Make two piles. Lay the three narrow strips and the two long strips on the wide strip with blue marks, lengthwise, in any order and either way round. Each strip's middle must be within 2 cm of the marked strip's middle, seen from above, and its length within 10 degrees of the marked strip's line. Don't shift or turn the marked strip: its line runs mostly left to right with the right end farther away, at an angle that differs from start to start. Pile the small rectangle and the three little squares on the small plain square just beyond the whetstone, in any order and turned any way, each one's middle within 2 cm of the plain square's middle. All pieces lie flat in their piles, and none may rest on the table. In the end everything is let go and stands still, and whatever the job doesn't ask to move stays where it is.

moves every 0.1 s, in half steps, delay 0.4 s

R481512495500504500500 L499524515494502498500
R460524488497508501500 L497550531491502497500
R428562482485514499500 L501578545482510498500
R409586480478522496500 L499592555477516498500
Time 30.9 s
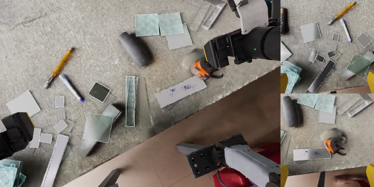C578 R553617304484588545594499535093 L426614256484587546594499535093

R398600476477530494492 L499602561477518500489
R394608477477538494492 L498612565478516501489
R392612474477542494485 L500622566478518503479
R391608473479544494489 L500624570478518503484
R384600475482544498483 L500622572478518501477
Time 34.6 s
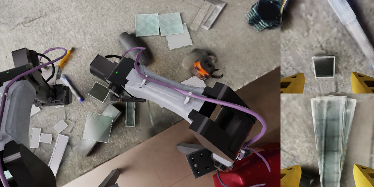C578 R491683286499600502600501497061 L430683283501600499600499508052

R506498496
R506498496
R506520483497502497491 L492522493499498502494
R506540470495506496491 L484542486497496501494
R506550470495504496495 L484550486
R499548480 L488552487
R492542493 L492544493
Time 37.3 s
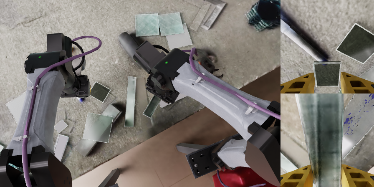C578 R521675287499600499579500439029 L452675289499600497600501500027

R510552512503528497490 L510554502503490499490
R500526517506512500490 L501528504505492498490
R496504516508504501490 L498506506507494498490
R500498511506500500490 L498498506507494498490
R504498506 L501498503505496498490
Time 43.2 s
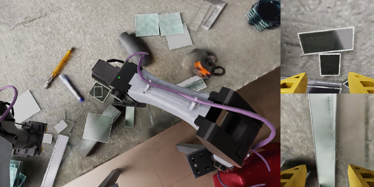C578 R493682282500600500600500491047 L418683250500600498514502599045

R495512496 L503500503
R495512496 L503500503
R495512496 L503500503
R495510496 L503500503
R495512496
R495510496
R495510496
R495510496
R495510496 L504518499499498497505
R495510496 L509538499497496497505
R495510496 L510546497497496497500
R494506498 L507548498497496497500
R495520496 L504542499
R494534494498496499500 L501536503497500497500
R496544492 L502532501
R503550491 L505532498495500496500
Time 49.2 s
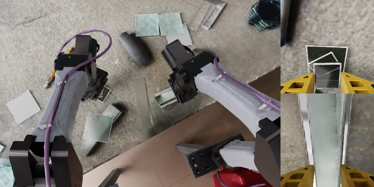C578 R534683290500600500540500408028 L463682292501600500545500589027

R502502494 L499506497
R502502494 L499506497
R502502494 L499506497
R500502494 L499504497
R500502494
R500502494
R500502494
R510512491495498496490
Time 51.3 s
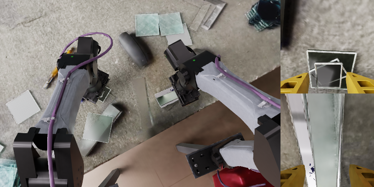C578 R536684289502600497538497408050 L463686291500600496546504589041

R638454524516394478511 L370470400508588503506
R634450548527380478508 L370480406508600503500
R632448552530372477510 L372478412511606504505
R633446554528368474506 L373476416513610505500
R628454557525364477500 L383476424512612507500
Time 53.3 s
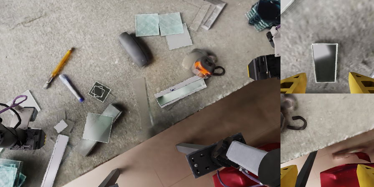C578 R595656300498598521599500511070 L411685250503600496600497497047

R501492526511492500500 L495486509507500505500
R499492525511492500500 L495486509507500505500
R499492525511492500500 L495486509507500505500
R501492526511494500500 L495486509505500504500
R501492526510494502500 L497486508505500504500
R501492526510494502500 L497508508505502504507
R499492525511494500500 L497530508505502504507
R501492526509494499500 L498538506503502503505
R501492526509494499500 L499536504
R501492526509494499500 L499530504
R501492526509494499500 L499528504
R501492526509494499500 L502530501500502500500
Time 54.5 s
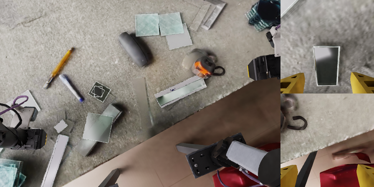C578 R595656300497598521599500512070 L410687250502600498600498497052

R502492524509494499500 L503534499
R503494520508494501500 L503540499
R501498515506496502500 L502548501
R502500513 L502532501
R502502513 L500518500
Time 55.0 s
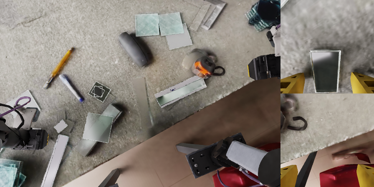C578 R595655300497598522599500512070 L411688250502600497600498497052

R502502513 L499516502500500500460
R502502513 L499514502500500500460
R502502511 L504514499501500498465
R504502512 L505510498499500497474
R504502512 L504472499501500498474
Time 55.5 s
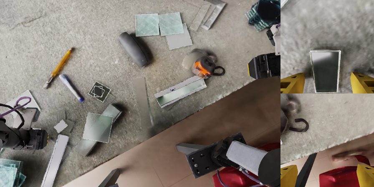C578 R595654301496597523599501514070 L410689250501600498600499497044

R502502511 L502436501502498501474
R502500511 L519404511
R502500511 L535376527
R502500511 L575406552500498500490
R504500512 L610450565493494495490
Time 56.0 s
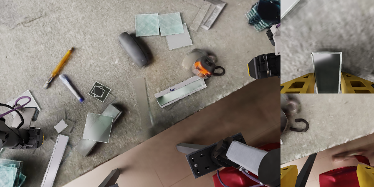C578 R595654301496597523599501514070 L410688251500600498600500496027

R504500512 L632484569490492492490
R502500511 L633494573491486495490
R502502511 L624494581494482498490
R503500510 L620492586496480499490
R503500510 L616492586498480499490
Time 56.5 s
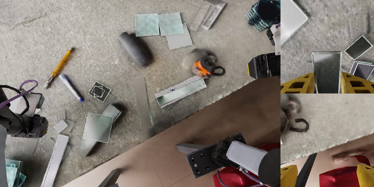C578 R595654301496597523599501514070 L421675261499600499600501490027

R503500510 L613494581498480499490
R503500510 L602498571496480499490
R503500510 L593500561496482499490
R503500510 L567522545498484499490
R503500510 L548544532500486500490
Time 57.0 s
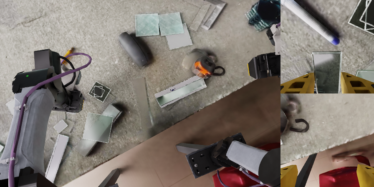C578 R595654301496597523599501514070 L447675279499600497599500489027

R502500507 L526550518501486498490
R502500505 L513546517503488499490
L503520510504492499490
L500498506505494498490
L499494504504494499490
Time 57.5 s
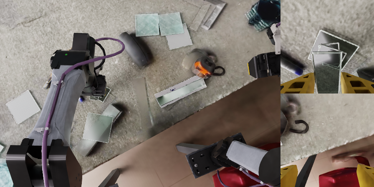C578 R595655302496597524599501514070 L462679290499600496600501493027

L501494504503496499490
L503494503
L503494503
L503492503
L503494503
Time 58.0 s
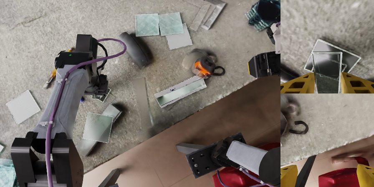C578 R595655302496597524599501514070 L463683291499600497600501494027

L503492503
L503494503
L503494503
L503494503
L503492503
L503492503
L501494503
L506510496498496499490
L511524487492498499490
L509526486492498499490
L507526488492496499490
L505516491494498500518
L503508497498498499518
L503466499504496499516
L501428498511496498500
L479394482511480498500
L457364465511466500500
L421390435511448500510
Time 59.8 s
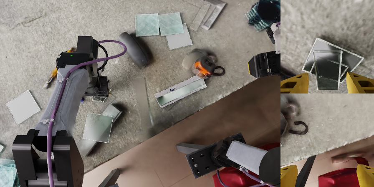C578 R595655303496597525599501515070 L463684290499600495600501495042

L391434412509434499510
L378474384503428499513
L381492383501428498509
L399506408506430500507
L412516430510430502500
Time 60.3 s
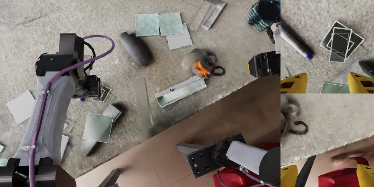C578 R595655303496597525599501515070 L455670285499600501600501510048

L447550459508440501500
L473576482502448501500
L490570503504466501500
L495558513506478502500
L496528516508490503500
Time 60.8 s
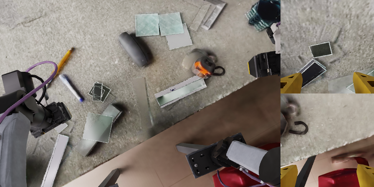C578 R595655303496597525599501515070 L432673262501600496584502554058

L500502517509496503500
L499494515508498503500
L501494509
L502494507
L502494507
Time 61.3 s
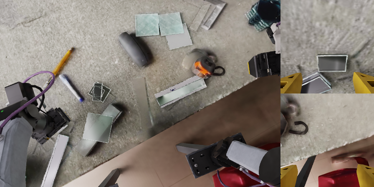C578 R595655303496597525599501515070 L430683259501600495575502566058

L502494507
L502494507
L502494507
L502494505
L501494503
L501494503
L501494503
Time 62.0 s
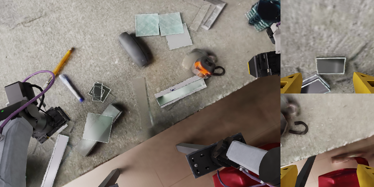C578 R595655303496597525599501515070 L430683260500600497575502567058

L501494503
L501494503
L501494503
L501494503
L499494502
L500496500
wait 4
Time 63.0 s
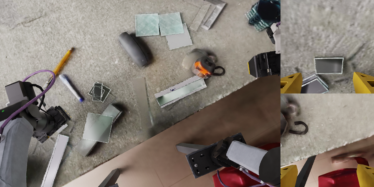C578 R595655303496597525599501515070 L430683261500600498574501567058

L501518498499500497505
L501536496497498497505
L501542496
L501546496
L501546498496498494500
L501548496494500494500
L503544497494500494500
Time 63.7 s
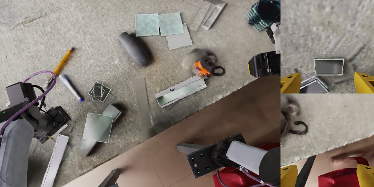C578 R595655303496597525599501515070 L430684261500600499574501567060

L504540495493500495500
L504540495493500495500
L503548491491500495500
L503530492493500495500
L502512494495500496500
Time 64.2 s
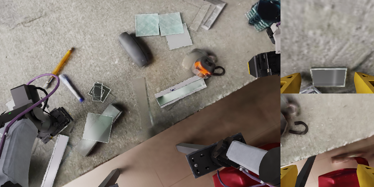C578 R595655303496597525599501515070 L430689261500600499574500567060

L502510494495500496460
L502508494495500496460
L501508496495500496460
L501508496495500496463
L501472498496500499463
L499434502500500500463
L517402517
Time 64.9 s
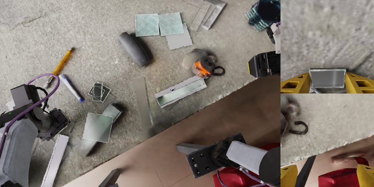C578 R595655303496597525599501515070 L430689261500600500574500567038

L533382533
L574426554492504497490
L600478564481504493490
L613512570477502494490
L607528575476498496490
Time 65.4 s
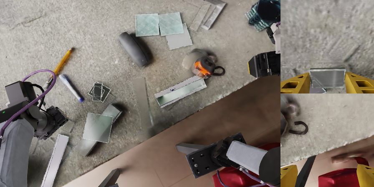C578 R595655303496597525599501515070 L431680264499600503574499567038

L592522569482494498490
L580514567487494500490
L559528560492494499490
L544548554496496499490
L522564523492496499490
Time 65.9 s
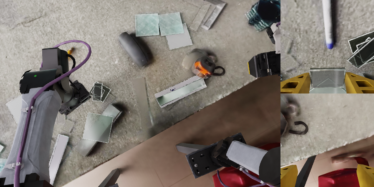C578 R595655303496597525599501515070 L452673282500600501579500561038

L509570505489496500490
L499544502494498500490
L495524496494498500490
L494518498494500500490
L494518498494500500490
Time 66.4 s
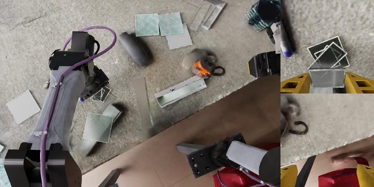C578 R595655303496597525599501515070 L462677292500600501579500561038

L497518497494500500490
L497518497494500500490
L497518497494500500490
L496518499494500500490
L497518497494500500490
L497518497494500500490
L499518497494500500490
L499518497494500500490
L499518497494500500490
L497518497494500500490
L499518497494500500490
L499516497
L499516497
L499516497
L497522501494500500490
L497528503492502499490
L497536501489502500490
L496538499489500500490
L497528501492500499490
L497516503
L499508504498500499517
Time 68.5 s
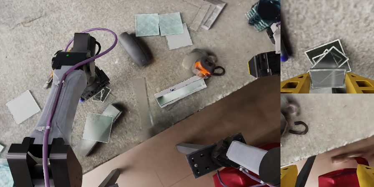C578 R595655303496597525599501515070 L462681292500600499579501562038

L499504504498500499517
L494468500504502499515
L489434494509502499500
L471426464513510500500
L450424433515520501500
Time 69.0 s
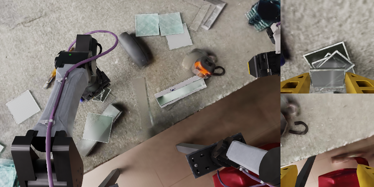C578 R595655303496597525599501515070 L462683291500600496579503561045

L430448392512540502505
L421474378512560502505
L418492373513576505506
L419494377517586506505
L420490386521592506505
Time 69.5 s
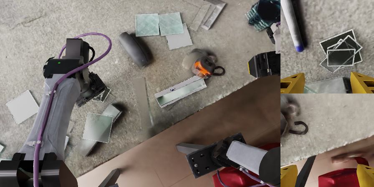C578 R595655303496597525599501515070 L458675284500600500581500559052

L422490391521596506500
L438494395516598504500
L455500395511600500500
L466518428509588503500
L471536458513576505500
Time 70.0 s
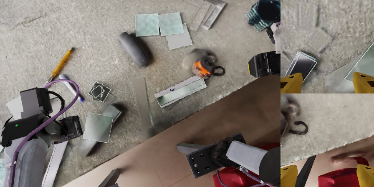C578 R595655303496597525599501515070 L441674254500600505596499526057

L489550483508556501500
L497552501505538498500
L498528512507522498500
L500508513504512499500
L500496511506508500500
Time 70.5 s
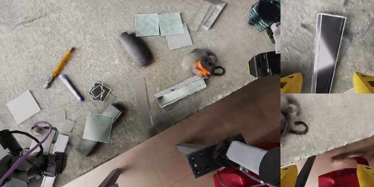C578 R595655303496597525599501515070 L431678236503600509599499484058

L501496509504506499500
L501496509504506499500
L502496507504506499500
L499496508504506499500
L500496506504506499500
